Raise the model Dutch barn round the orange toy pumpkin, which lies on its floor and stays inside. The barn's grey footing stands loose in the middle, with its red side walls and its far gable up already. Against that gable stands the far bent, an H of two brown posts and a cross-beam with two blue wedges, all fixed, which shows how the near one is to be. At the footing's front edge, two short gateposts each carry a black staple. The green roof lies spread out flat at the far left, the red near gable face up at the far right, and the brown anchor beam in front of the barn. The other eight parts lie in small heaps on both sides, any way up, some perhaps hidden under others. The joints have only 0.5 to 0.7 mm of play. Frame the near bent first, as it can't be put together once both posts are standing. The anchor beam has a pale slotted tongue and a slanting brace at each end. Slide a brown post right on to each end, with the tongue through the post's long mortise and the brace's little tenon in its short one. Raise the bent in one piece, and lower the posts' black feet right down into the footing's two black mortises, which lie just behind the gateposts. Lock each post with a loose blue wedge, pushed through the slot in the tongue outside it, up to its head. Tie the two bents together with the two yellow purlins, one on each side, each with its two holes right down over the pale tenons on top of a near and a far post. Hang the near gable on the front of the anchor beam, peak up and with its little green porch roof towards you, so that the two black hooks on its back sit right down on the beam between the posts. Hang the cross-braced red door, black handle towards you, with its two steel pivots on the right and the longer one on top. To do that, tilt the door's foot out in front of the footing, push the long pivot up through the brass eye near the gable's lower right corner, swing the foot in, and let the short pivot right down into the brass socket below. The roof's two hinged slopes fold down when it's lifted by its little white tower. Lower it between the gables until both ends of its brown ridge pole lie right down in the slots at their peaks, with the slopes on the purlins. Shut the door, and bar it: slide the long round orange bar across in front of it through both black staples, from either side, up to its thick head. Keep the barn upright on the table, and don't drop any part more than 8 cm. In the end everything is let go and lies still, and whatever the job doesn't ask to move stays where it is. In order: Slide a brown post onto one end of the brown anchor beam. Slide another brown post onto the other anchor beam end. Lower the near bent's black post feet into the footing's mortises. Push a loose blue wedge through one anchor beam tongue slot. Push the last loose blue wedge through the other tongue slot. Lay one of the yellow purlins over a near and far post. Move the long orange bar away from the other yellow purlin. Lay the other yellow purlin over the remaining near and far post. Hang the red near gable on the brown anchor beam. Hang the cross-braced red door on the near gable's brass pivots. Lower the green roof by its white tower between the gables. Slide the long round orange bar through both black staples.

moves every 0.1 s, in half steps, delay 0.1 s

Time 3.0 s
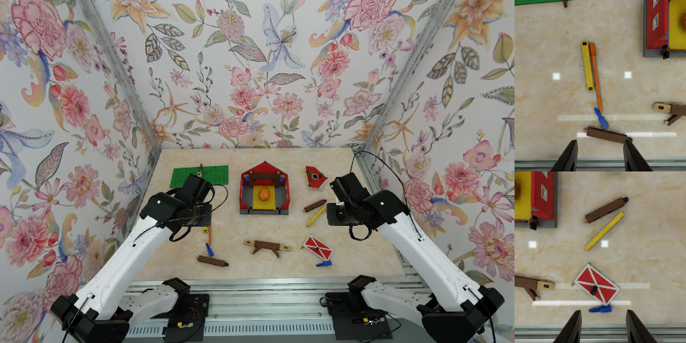C549 R566662343498590543600500503037 L453662340497590544600502502037

R498488496 L500494492
R498490496 L498494493
R500490497 L498494493
R500490497 L500494494
R500492497 L500494494
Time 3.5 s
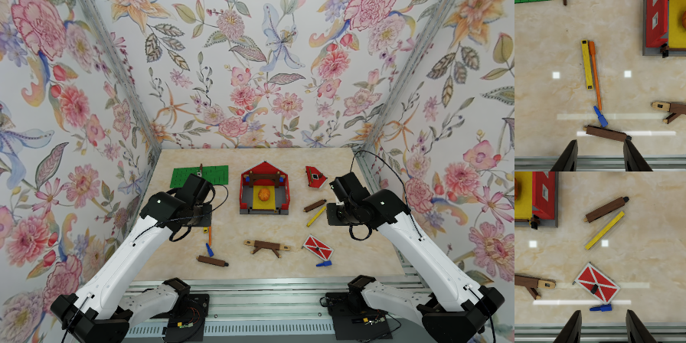C549 R566661343498591542600501503037 L453662339497590543600502503037

R500496497 L501498496
hold
hold
hold
hold
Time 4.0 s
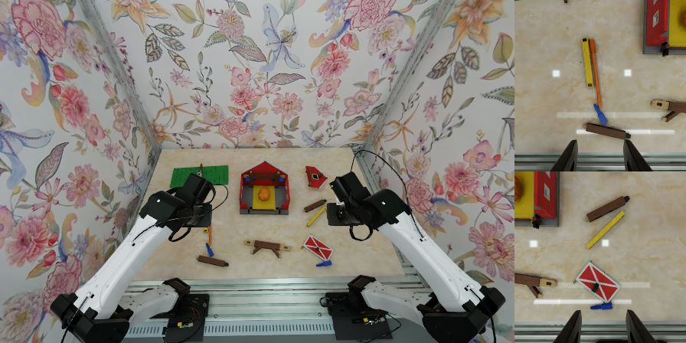C549 R565661342498591542600501503037 L453661338497591542600502504037

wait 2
R502508507499490499500 L500512494497492497500
R502516510497482497500 L499524489491486495500
R500524521497466494500 L500534482487474491500
R493528529497452494500 L502544477481466488500
R490536534497442494500 L504552471477458484500
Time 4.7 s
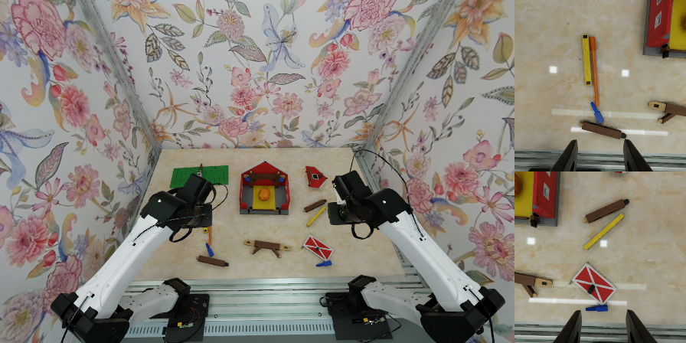C549 R567661344497591542600498510037 L454663338497591540599498511037

R491538537497436494500 L507554469475454483500
R492540539498436496500 L508556467474452482500
R492538539498434496500 L510554466474452482500
R489530542501434496495 L507554469474450482500
R488520546503434497495 L504554471474450482500
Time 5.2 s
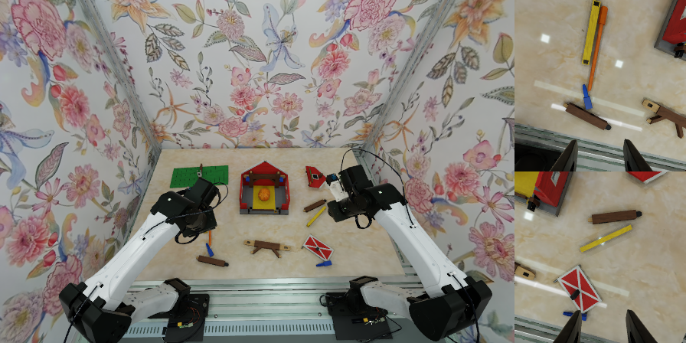C549 R569667351491593537592494539036 L456670334499596528592490538037

R489522544503436497500 L506552470475450480500
R491522543503436497500 L508552470475452480500
R492522541503436497500 L511548473478452480504
R491522540501434499500 L514544475478452480500
R492522539501436499500 L514542478478452480500
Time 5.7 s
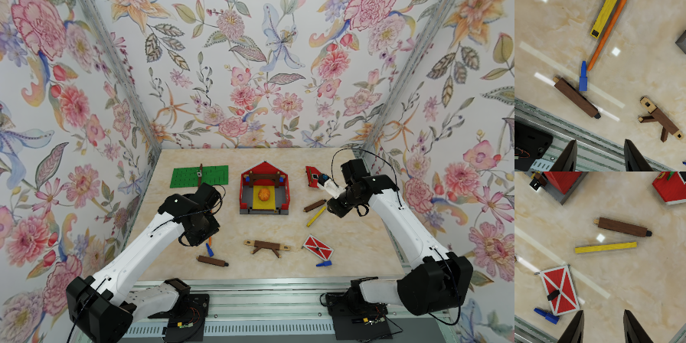C549 R570674359485595529574492567033 L459678329505599515577487563039

R494524540501436499500 L513544477476452479500
R496524537500438500495 L512546475475452480500
R496526537500438500495 L511550473475452480500
R499526534497438500500 L513550471475452480500
R499528531497438500500 L511550470473452479500
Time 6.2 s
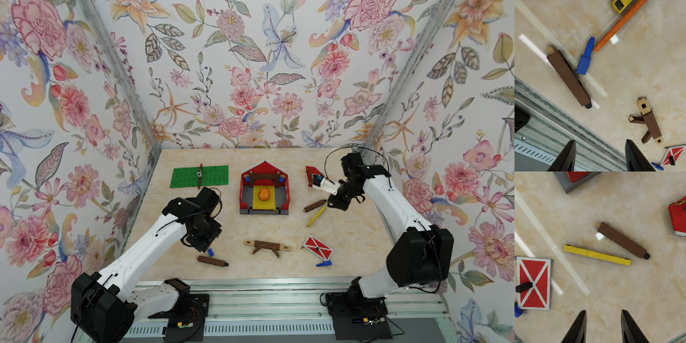C549 R571679367481596520547491588029 L462685326514599506555487583040

R500528527494438500500 L510546471473454479500
R501530523493440499500 L509544473475454480500
R501532520490440499500 L507542474478460483500
R502532518490440499500 L507542474481464485500
R504534517489440501500 L503538479485472489500
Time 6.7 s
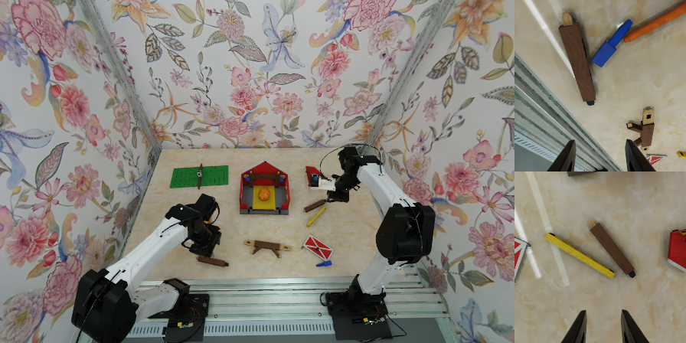C549 R573685376481597512515490598029 L463693323524597498531495595040

R506534514487442499500 L500534482488480492500
R506534514486442501500 L498528485491486495500
R508534512484442499500 L498526485494492497500
R509534511486444498500 L496526483494494497500
R513536509484444497500 L496526483496496499500
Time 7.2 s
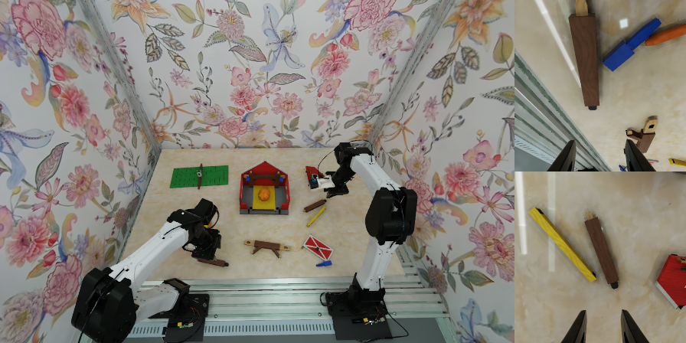C549 R574690384483598503481493598029 L464698321527596496521498598040

R510536507486450498500 L496524483
R506536508486456498500 L498522485
R503536500487468499500 L496520483494498500500
R503534497489476501500 L495520482494498500500
R502526489487484502500 L495518482492500500500
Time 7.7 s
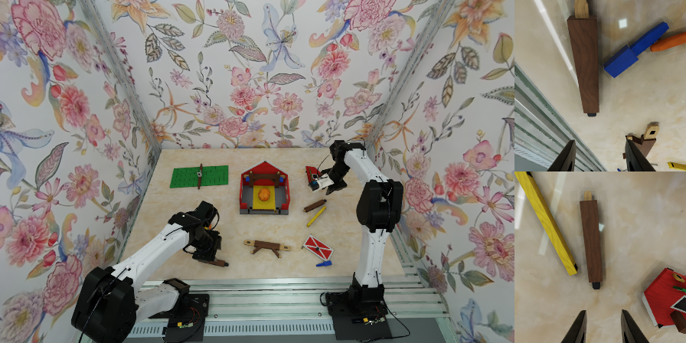C549 R575696391487599498458496591029 L464701321528596497520497598040

R501522487489490503500 L493516481492500500500
R499524486489492503500 L495514479492500500500
R499528483489494503500 L495512479492500500500
R499532483489496503500 L493514478492500500500
R498534482489496503500 L493514478492500500500
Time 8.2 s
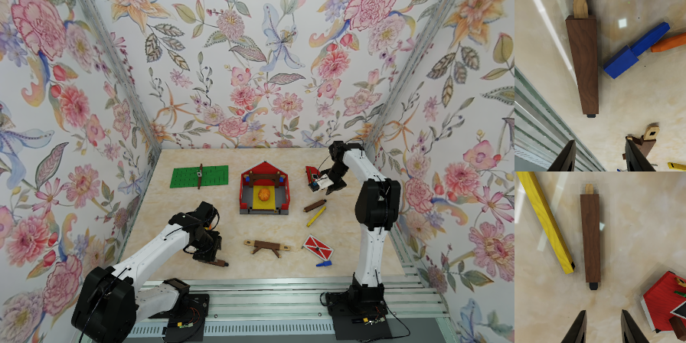C549 R576697392487599497454497589029 L464701321528596497520497598040

R498538479488496505500 L495510482493500502500
R496538475488498505500 L497504489
R496536475485498505500 L497500494
R496532475485498505500 L497500494
R496524478488498505500 L497500494
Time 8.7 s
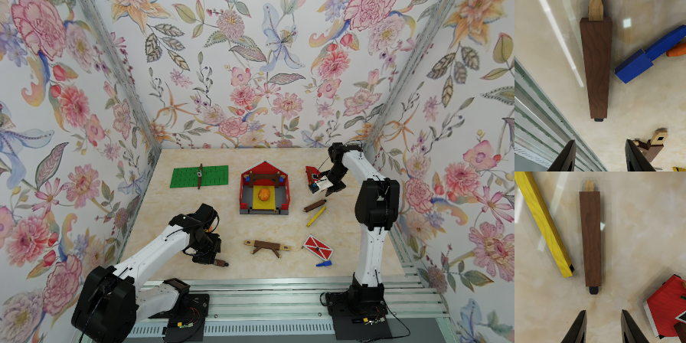C549 R576700392488599497454497589029 L464703319528596494520500598040

R496522478488498505500 L498500496
R496522478488498505500
R496522478488498505500
R496520478488498505500
R495514482490498505500
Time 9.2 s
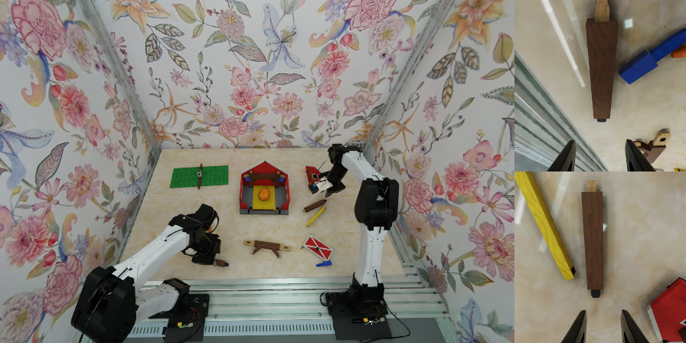C549 R576701391488599495454499589029 L463703319528596494520501598040

R496506486493498505500
R497500492
R498498496
hold
hold
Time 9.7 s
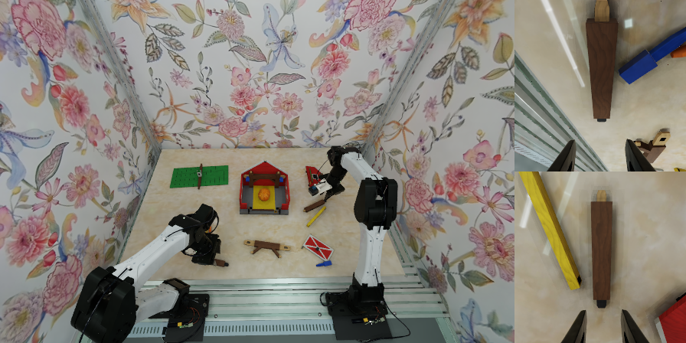C549 R575703389486599491453501588029 L464703319528596494520501598040

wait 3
R499508507504500501500 L502514507
R496518513507500501500 L505528512501498501500
R495528512507500501500 L508540512
R496534510506502503500 L508542512
R498534509 L509536511
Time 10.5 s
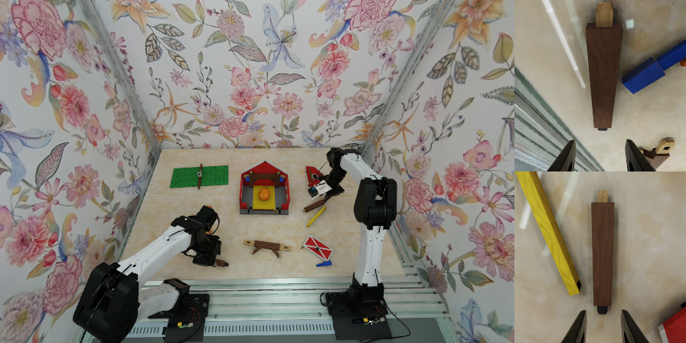C549 R575705389485598491453501588029 L464707318527596493519502598040

R499530507 L509530511503498500500
R497528506 L508526510
R497524506503500500500 L507524507
R498518509 L506520505
R498518509 L505520507500500500500
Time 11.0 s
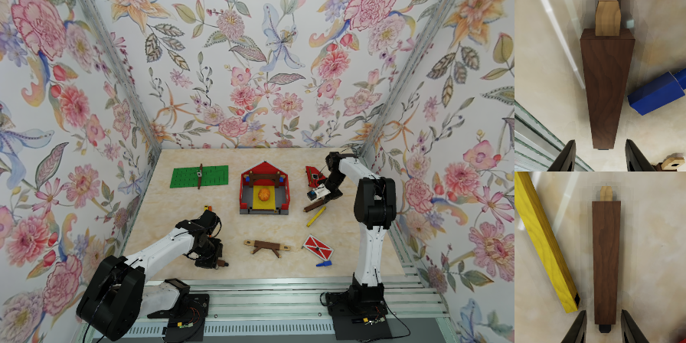C549 R574711388484598491453501588029 L464712318527596493519502598040

R499518507 L505518507
R499518507 L505520507
R500520503 L503514506
R499520501 L504510504503500500500
R499516501 L504506504
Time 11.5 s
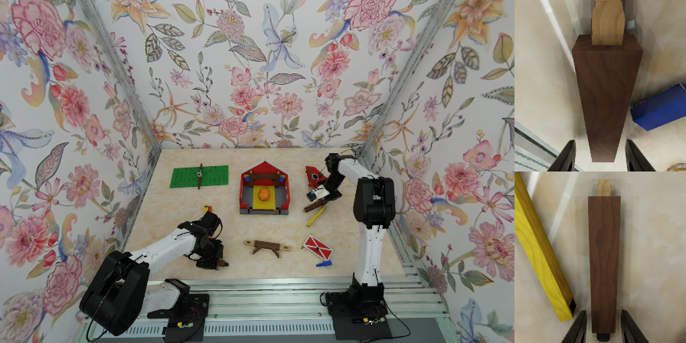C549 R574713388484598491453501588029 L465715318527596493519502598040

R499508504 L503504503
R497504506 L502502504
R499504504 L502502504
R499504504 L502502504
R497504503
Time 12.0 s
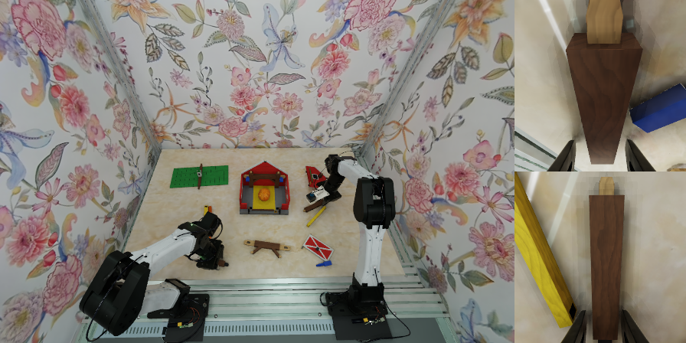C549 R574714388484598491453501588029 L465715318528596493520501598040

R499504501
hold
hold
R499496504
R499496501
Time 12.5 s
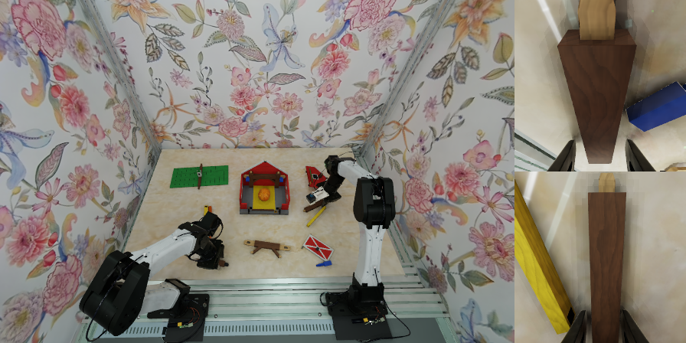C549 R574715388484598491453500588029 L465715319528596494519501598040

R499496501
R499496501
R499496501
R499496501
R500496500
R501496501
R501496501
R501496501
R501496501
R501496501
R501496501
R501496501
R501496501
hold
R501496501500500500472 L500500500500500500460
R501496501500500500471 L500500500500500500460
R500496500500500500481 L500500500500500500482
R500498500500500500481 L500500500500500500481
